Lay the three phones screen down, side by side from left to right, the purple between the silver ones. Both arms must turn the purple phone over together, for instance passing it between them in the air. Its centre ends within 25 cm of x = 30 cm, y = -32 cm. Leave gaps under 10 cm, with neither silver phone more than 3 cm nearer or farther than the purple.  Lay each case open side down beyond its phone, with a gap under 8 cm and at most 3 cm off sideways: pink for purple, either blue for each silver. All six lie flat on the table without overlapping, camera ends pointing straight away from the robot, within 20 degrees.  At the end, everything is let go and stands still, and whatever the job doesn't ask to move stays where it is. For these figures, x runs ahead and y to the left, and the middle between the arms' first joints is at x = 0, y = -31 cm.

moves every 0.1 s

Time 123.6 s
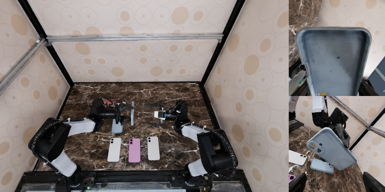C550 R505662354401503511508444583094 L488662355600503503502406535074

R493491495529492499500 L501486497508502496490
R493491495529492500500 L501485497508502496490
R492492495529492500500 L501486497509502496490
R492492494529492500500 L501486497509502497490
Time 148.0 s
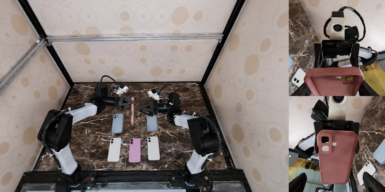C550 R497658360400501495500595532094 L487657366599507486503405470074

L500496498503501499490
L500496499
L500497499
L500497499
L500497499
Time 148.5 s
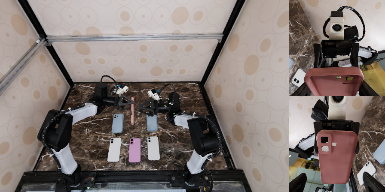C550 R497658359400501495499594533094 L488657365599507486502405469074

L500497499
L500497499
L500497499
L500497499
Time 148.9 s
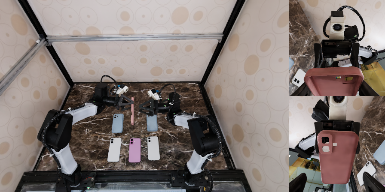C550 R497658359400501495499594533094 L487657365599507485502405468074

L500497500
L500497500
L500497500
L500497500
L500497500
R497501498498499500500 L500498500
R494501495497498500500 L500499499
R487502494496499500500
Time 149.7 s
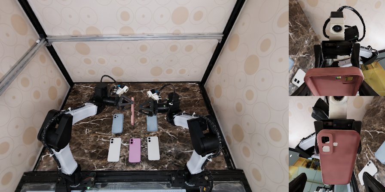C550 R495657358400501493499595532094 L487657365599507485502405468074

R483502495496500499500
R485503498497502499500
R487503502497504499500
R490502506498506500500
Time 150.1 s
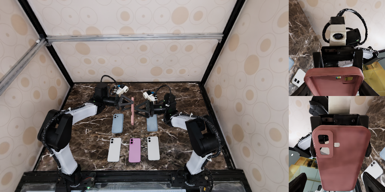C550 R490657356400501492498595530094 L488657365599507485502405468074

R490502506498506500500
R491502505498505500500
R492503505499505500500
R492503505499505500500
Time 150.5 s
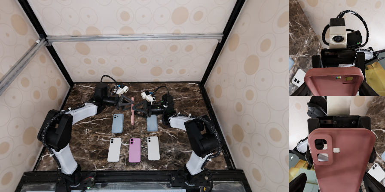C550 R487657356400501495499596529094 L488657365599507485502405468074

R492503505500505500500
R495503505500504499500
R498503505500504499500
R500503505500503499500
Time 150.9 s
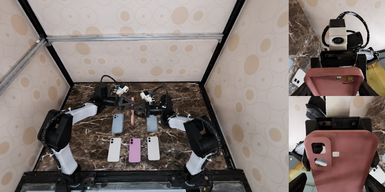C550 R486657356400501497500596529094 L488656365599507485502405468074

R500503505
R500503504
R500503503
R500502503
R500503503
R500503503
R500503503
R500503503
R500503503
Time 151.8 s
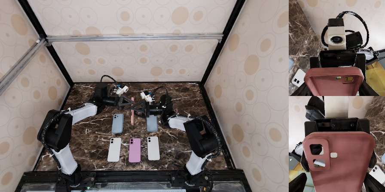C550 R486658357400501498500596529094 L487656365599507485502405467074

R500502503
R500502502
R500501501
hold
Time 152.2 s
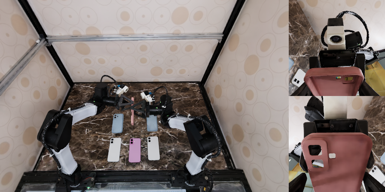C550 R486658357400501499501596529094 L487656365599507485502405467074

hold
R500501501500500500468
R500500501500500500468
R500500501500500500483
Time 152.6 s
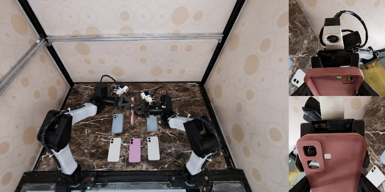C550 R486659357400502499502596528074 L488656365599507485501406467074

R500499501501500501489 L500502502
R500498501501500501489 L500502502
R500498500501500501489 L500502502
L500502502499500501522
L500502502499500501522
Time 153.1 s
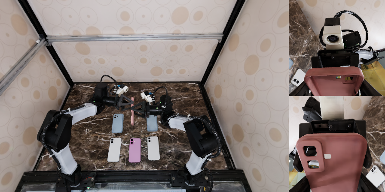C550 R486659357400502499502596528074 L487656365599507485501406467087

L500502502499500501516
L500500502
L500500503
L501499503
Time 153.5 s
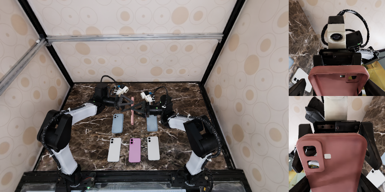C550 R486658357400501499501596530074 L487657364599507485502405468094

R505501501 L495498504
R511501503 L490498505
R519501504 L482497506
R525500505499500499490 L475495508500499500500
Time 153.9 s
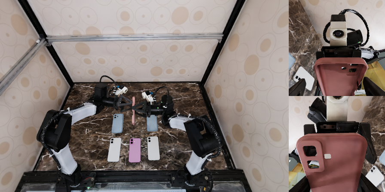C550 R488658358400501500501596529074 L485658365599508485503405469094

R521505505497501495490 L468497504501495504500
R513509502495502491490 L465501498502492508500
R505515500494503486490 L463505491502489513500
R501519503493505483490 L462510490502486517500
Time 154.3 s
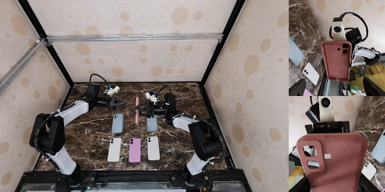C550 R492661359400509503510596525074 L474657365599515495513407467094

R499522506493506480490 L462517489501484521500
R500525507492507479490 L461523488500484522500
R499527504492506477490 L460529487497484524500
R500527502492506477490 L459531489496484525500
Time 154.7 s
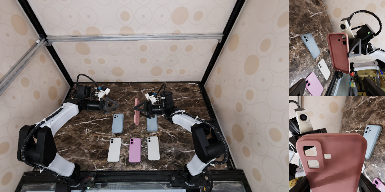C550 R491667362405528509530594517074 L463660362593534512536413467094

R501525502493505476490 L459530489496484526500
R501526502493505475490 L458530488496485526500
R502527503493505474490 L457529487496486527500
R502531503492504473490 L456529487496486527500
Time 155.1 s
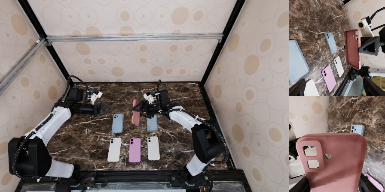C550 R490672363414549513550586511074 L452665359580554526560424473094

R503535502490504472490 L456529486495487528500
R504536502490504472490 L455529486494487529500
R505534500491503472490 L454529486493488529500
R506532500492502472490 L453529486493488529500
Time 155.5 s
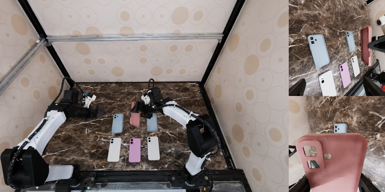C550 R489680365429569513570571504074 L440670356560572534580442482094

R506531500492501471490 L452529485492489529500
R507531500492501471490 L452527484492490530500
R508531499492500470490 L452526484491490530500
R510531497491500470490 L451525483491491530500
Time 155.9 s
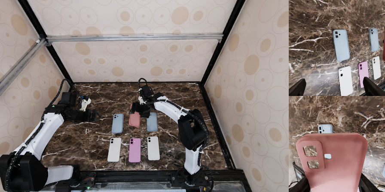C550 R487687367449585511586551501074 L429675353536586536593465491094

R511530496491499469490 L450525482490491530500
R512529495491499469490 L450524482489492530500
R513529494490498468490 L456520483490493526500
R514529493490498468490 L462517485491494522500
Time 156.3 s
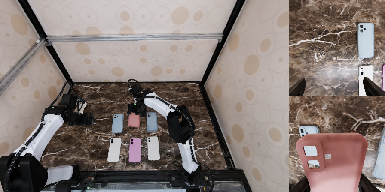C550 R486694370472596507596528500074 L417680350511594533599489499094

R515532492490497468490 L473513488492496515500
R518535490489497468490 L481509490493497510500
R519538488490497473490 L487507492494498506500
R520538488491498478490 L490507492495498504500
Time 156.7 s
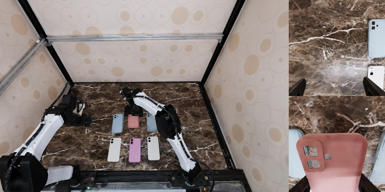C550 R485704371494600503600506503074 L414682349503595531600497500094

R521529486492499484490 L492507493495498503500
R517524489494500489490 L493507493495498503500
R513522491495500492490 L494506493495498503500
R512525490494500493490 L494506494495498503500
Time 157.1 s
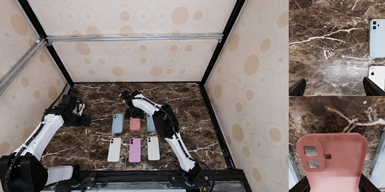C550 R487709371501600502600499503074 L413682349502595531600497500094

R511523490494500494490 L494506494495498503500
R511523490494500494490 L494506493495498502500
R511522489494500494490 L495506493495498502500
R511519489494500494490 L495506493495498502500
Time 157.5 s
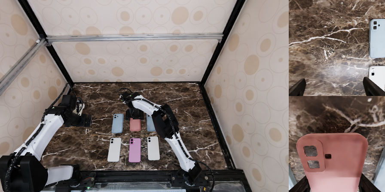C550 R487712371500600502600500503074 L413682349502595531600498501094

R511520489494500494490 L495506494495498502500
R511520489493500494490 L495506494495498502500
R511521489493500494490 L495506493495498502500
R511522489493500494490 L495506493495498502500
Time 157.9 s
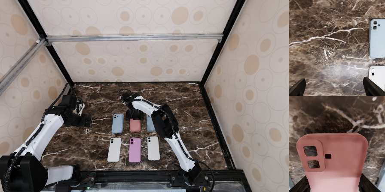C550 R487714371500600503600500503074 L413682349502595531600498501094

R512519488493500494490 L495506493495498502500
R512516488493500494490 L495506493495498502500
R512514488493500494490 L495506493495498502500
R512513488493500494490 L495506494496499502500
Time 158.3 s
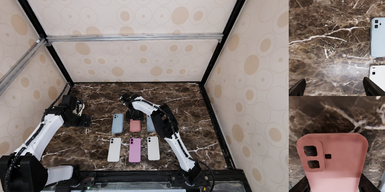C550 R487715371500600503600500503074 L413682348501596529600499501094

R512513488493500493490 L496505496497499501500
R512513488493500493490 L497504498
R512511488494500494490 L498504499
R511508490495500495490 L499503499
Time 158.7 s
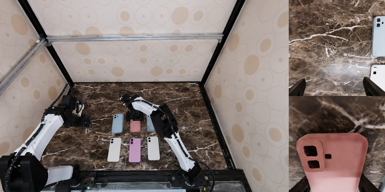C550 R487717371501600502600499503074 L412682348501596528600499502094

R511508490494500495490 L499503499
R511508490495500495490 L499503499
R511508490495500495490 L499503499
R510508490495500495490 L499503499
R511508490494500495490 L499503499
R511508490495500495490 L499503500
R511508490495500495490 L499502500
R510508490495500495490
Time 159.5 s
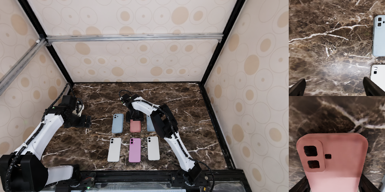C550 R487717371501600502600499503074 L412683347500596527600499502094

R511508490495500495490
R511508490495500495490
R511508490495500495490
R511508490495500495490
R511508490494500495490
R510508490495500495490
R510508490495500495490
R510508489495500495490
R510508490495500495490
R505502495497500497514
R500497500500500500506
R500497500500500500518
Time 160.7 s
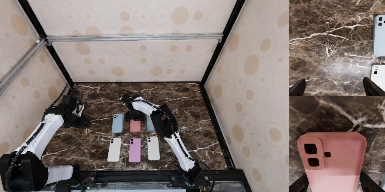C550 R487717370502600501600498503085 L412683347500596527600499502094

R498498501500500501511
R498498500500500501508
R499498500
R499498500
R499498500
R499490500
R499483500
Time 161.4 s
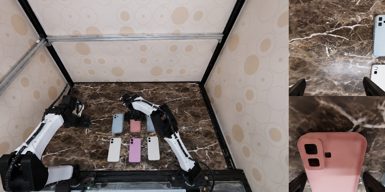C550 R487717370502600501600498503094 L412683347500596527600499502094

R499471500
R498458500
R501449500
R507447497502500501500
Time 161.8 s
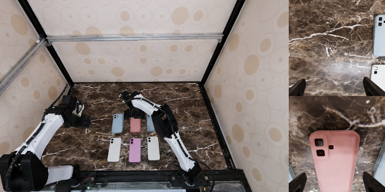C550 R487710371502600501600498503094 L412683347500596527600499502095

R523454491502500500500
R534457490505500501500
R542462489506500502500
R530470498507500503500
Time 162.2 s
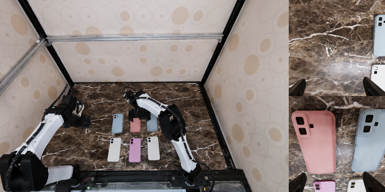C550 R498702364504600500600496503094 L412683347500596527600499502095

R527475503508500504500
R528479502509499503500
R537479496508498503500
R530476501509499503500
